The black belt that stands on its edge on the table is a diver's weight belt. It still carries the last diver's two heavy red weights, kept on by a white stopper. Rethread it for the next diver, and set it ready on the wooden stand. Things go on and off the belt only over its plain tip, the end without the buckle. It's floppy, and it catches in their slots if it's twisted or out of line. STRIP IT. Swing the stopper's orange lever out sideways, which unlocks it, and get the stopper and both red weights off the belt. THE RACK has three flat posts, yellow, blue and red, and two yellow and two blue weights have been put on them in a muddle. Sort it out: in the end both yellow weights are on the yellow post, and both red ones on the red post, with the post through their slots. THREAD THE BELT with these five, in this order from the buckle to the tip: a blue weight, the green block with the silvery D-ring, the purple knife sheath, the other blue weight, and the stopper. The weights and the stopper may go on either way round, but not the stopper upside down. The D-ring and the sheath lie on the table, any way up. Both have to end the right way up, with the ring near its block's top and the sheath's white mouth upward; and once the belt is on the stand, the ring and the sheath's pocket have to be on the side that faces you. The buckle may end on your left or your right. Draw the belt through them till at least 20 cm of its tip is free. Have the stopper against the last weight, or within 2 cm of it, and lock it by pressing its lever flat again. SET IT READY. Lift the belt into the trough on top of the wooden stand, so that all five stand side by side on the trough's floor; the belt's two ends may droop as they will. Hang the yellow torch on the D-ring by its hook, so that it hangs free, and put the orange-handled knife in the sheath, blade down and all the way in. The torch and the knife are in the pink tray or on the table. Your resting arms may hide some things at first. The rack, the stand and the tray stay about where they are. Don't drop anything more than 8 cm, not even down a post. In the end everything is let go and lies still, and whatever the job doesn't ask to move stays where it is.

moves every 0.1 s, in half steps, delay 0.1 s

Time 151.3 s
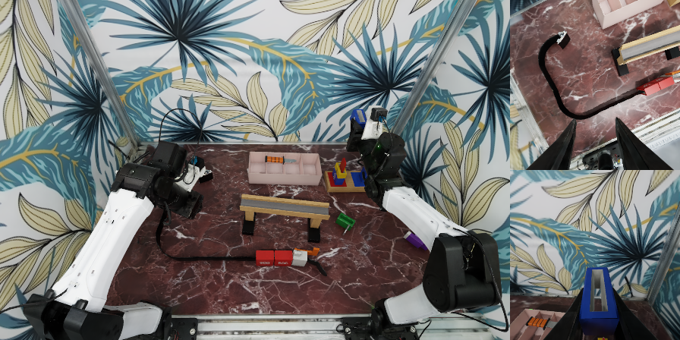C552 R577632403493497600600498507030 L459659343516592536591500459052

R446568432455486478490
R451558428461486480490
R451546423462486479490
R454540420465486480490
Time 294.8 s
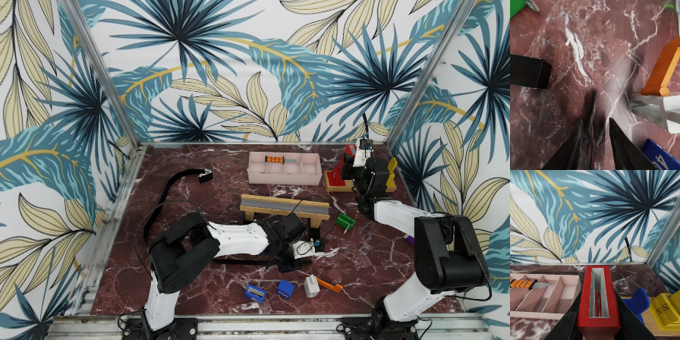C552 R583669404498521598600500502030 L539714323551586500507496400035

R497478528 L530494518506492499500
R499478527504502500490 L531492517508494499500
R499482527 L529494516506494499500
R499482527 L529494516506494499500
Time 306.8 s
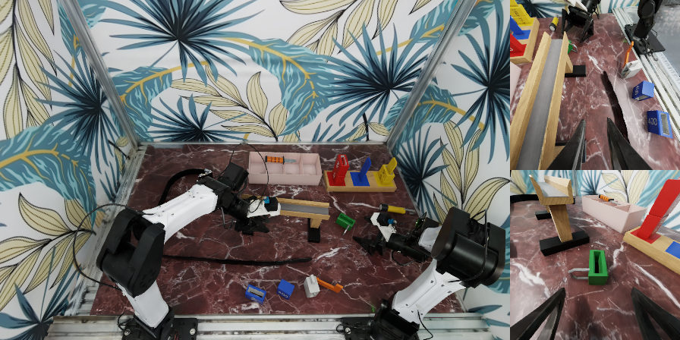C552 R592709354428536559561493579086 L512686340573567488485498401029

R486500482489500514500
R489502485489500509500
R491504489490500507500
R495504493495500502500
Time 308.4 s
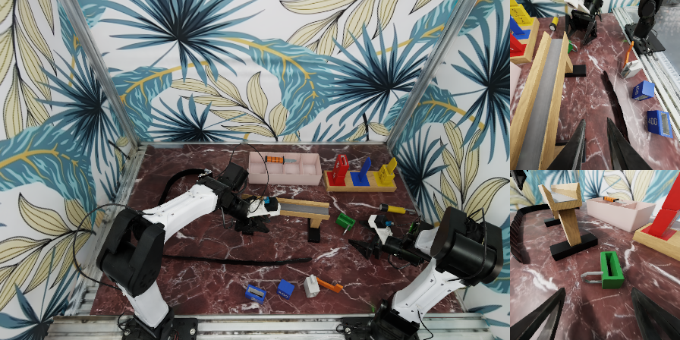C552 R587711351424534556560503580086 L512686340573567488485498401029

R486512528
R489512529503504497500
R490510531503504497500
R490508533502506495500
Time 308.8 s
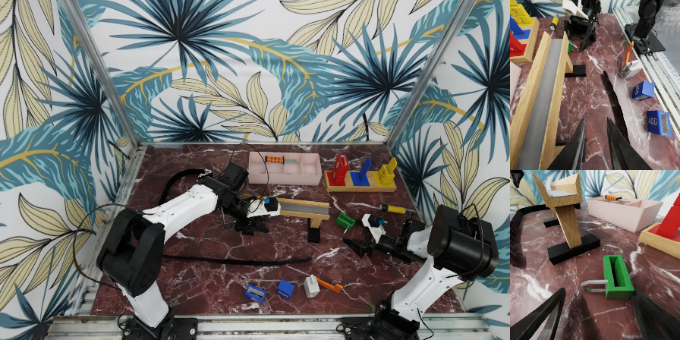C552 R583713353424533555560503580086 L512686340573567488485498401029

R490506533502506495500
R497502528502506495500
R503500523502506495500
R508498518504504494500
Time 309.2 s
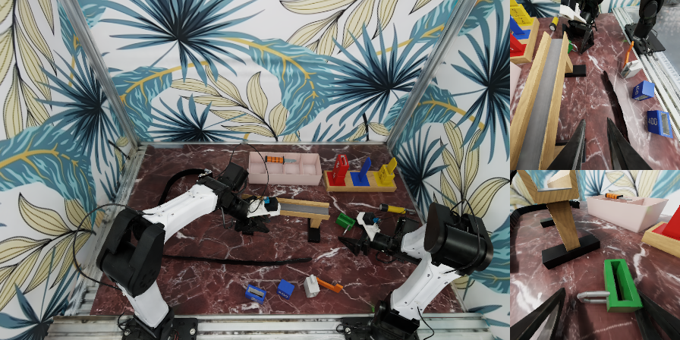C552 R581714356424533556560504580086 L512686340573567488485498401029

R506500515502504495500
R505500511
R505500511
R504500509503502497460
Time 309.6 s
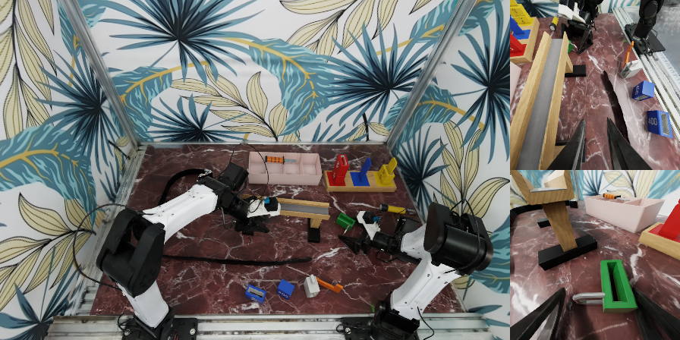C552 R581714357425534557561503579086 L512686340573567488485498401029

R502500505503500497460
R502500504502500499460
R501500502500500500460
R501500502500500500460
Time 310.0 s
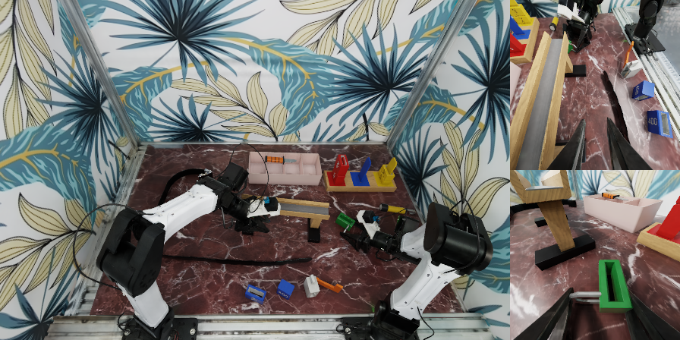C552 R582714357426534557561502579063 L512686340573567488485498401029

R501500502500500500460
R499482498498498496490
R498466496499498492490
R494462485493494479490
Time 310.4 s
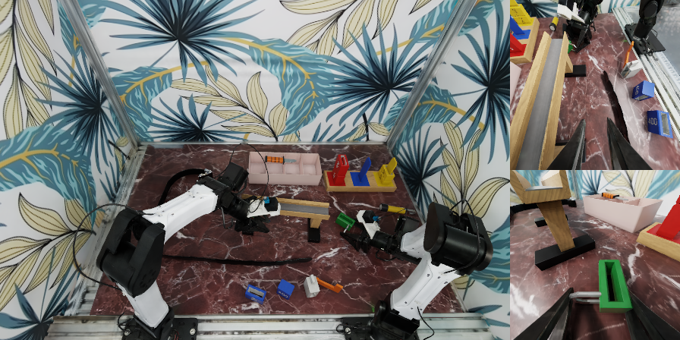C552 R582713357426536557562503579063 L512686340573567488485498401029

R490462478493488468490
R488472468487484460490
R488482457481484456490
R486488447478484455490
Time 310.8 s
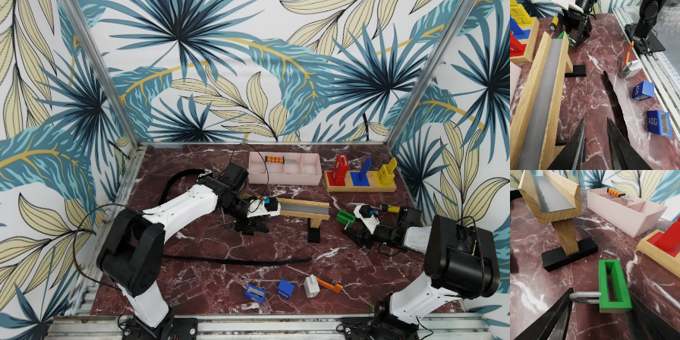C552 R580707356431550552556493582063 L512686340573567488485498401029

R487488447477484453490
R490488448476484451490
R493484450478484451490
R496482451478484451490
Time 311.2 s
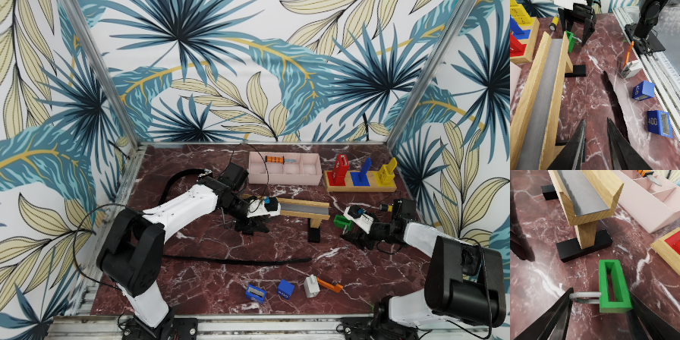C552 R577705350439567542548490587063 L512686340573567488485498401029

R498482451478486451490
R501480452480486450490
R502478451480486450490
R505476452480488450490
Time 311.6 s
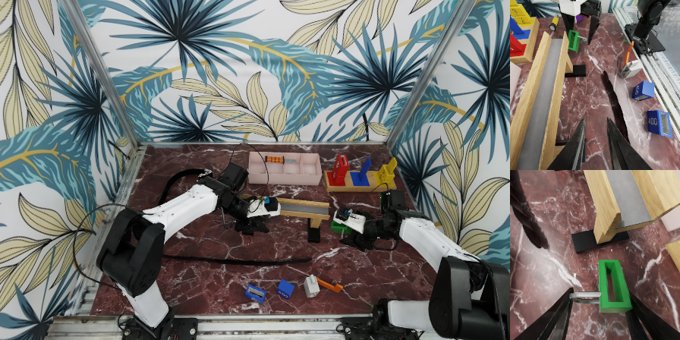C552 R574701344456585528535487593063 L512686340573567488485498401029

R506474454482488449490
R508474453482490449490
R510472454482492449490
R513474455481492447490
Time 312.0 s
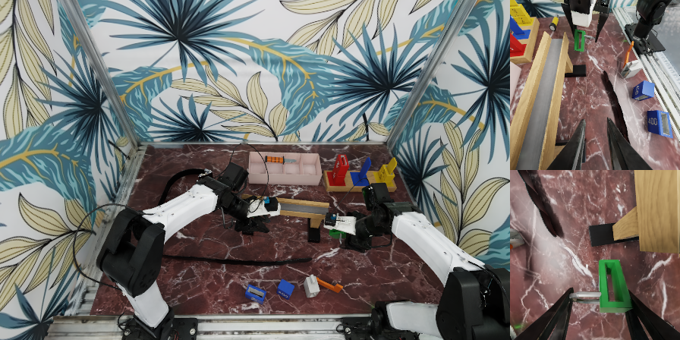C552 R572699339473595518523488597063 L512686340573567488485498401029

R513476455483494446490
R515496454481494447490
R517512453481494447490
R518524457483494446490
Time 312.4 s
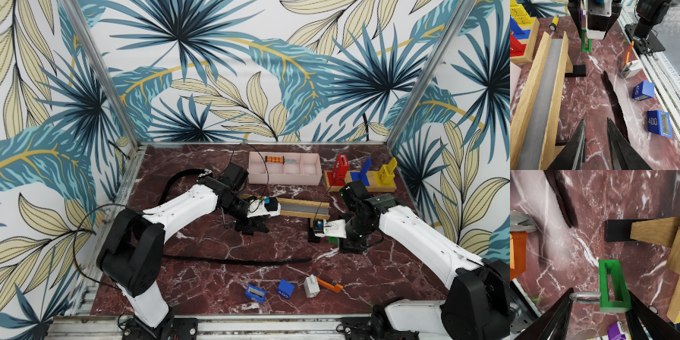C552 R569698333498600509510491599063 L512686340573567488485498401029

R516526462486494447490
R517514475491498460490
R519510479493498464490
R517508479494498467490
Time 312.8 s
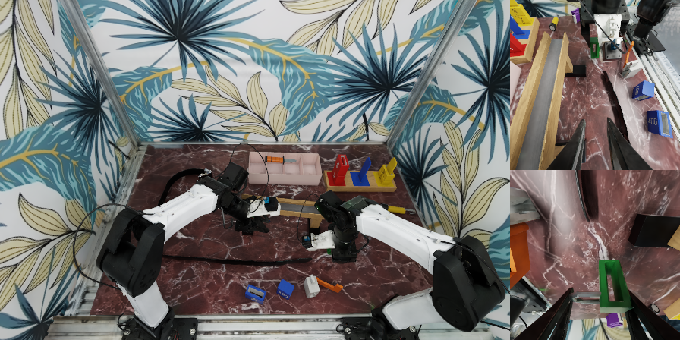C552 R569703329518598502504497600063 L512686340573567488485498401029

R514508478493496468490
R514502483494498476490
R517500488497500484490
R516500493499500487490
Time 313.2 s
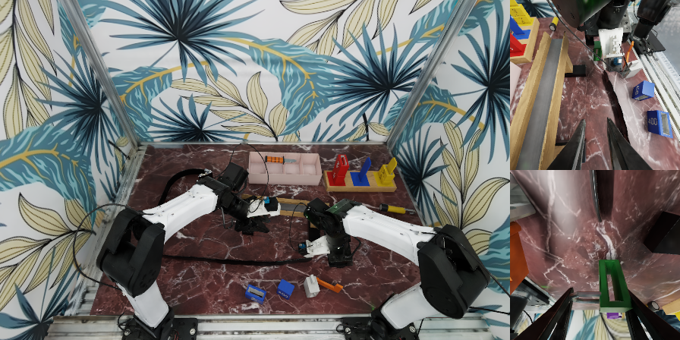C552 R568706327528596500501499600063 L512686340573567488485498401029

R516506491498498490490
R515512489498498490490
R515514489499498492490
R515512489499498492490
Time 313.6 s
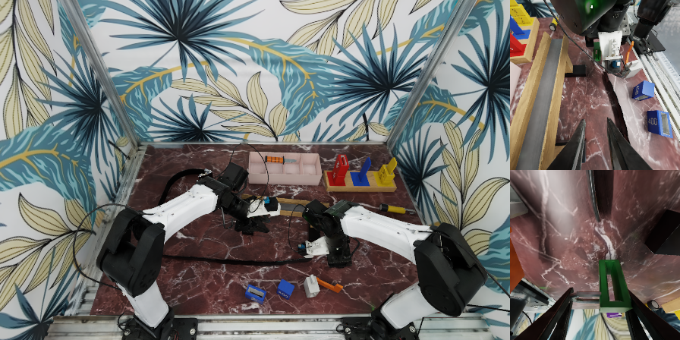C552 R568708327530595501501498600063 L512686340573567488485498401029

R514506492499498492490
R514500492497500493490
R513498490497500493490
R515498489497500493490
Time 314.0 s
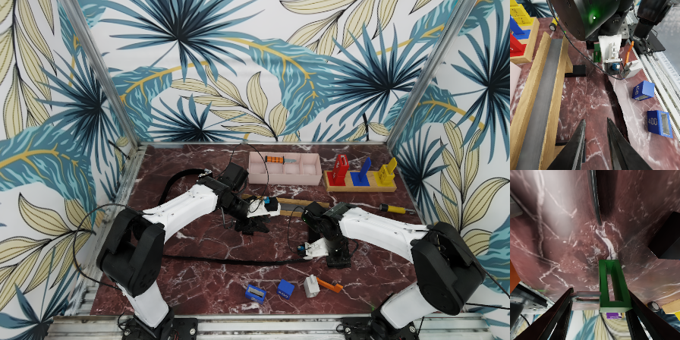C552 R568709327530595502501498600063 L512686340573567488485498401029

R515496489497500493490
R515496489498498495490
R513498490496498495490
R509498492
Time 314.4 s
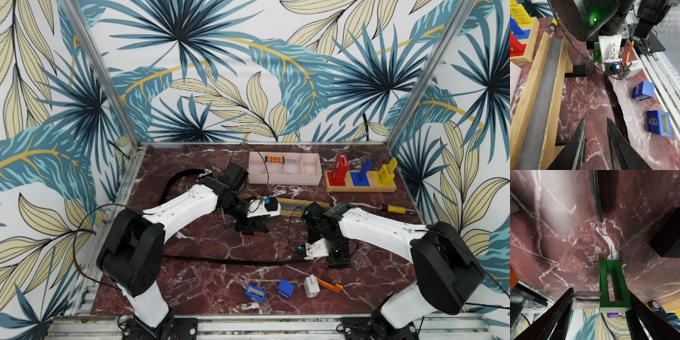C552 R570709326532595501501498600063 L512686340573567488485498401029

R505496496
R503496497
hold
hold
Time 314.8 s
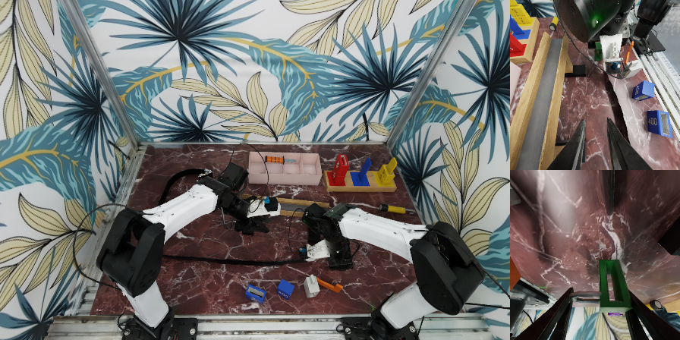C552 R570709325533594500501500600063 L512686340573567488485498401029

hold
hold
hold
hold
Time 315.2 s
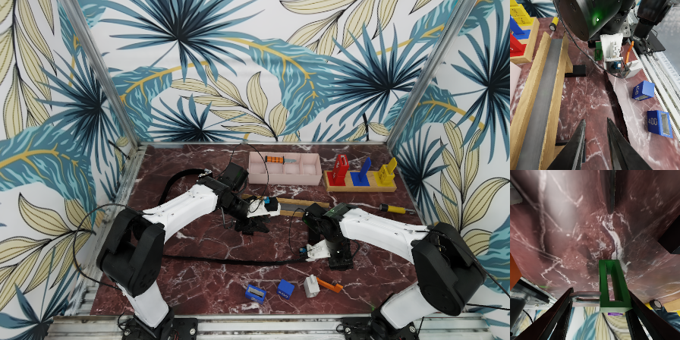C552 R570708325533594500500499600063 L512686340573567488485498401029

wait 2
R498502501
R498504501
R498502501
R499502503
R499502503500502500531
R499502503500502500531
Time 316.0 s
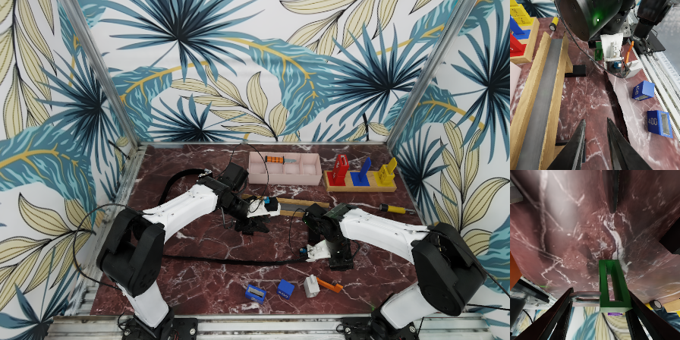C552 R570708325533594500500500600065 L512686340573567488485498401029

R497502503500500500527
hold
hold
hold
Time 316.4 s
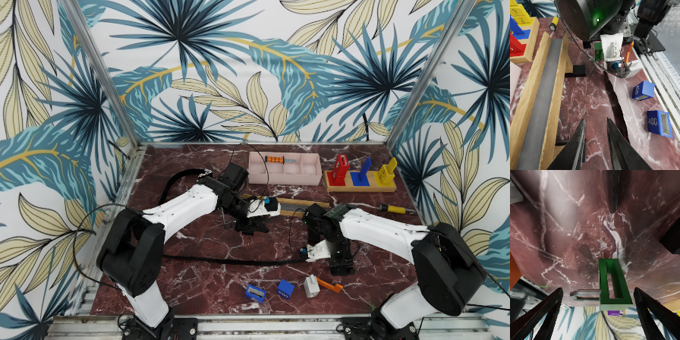C552 R570709325533594500500500600092 L512686340573567488485498401029

hold
R495490502
R490476502
R486464502
R486458498
R488454492
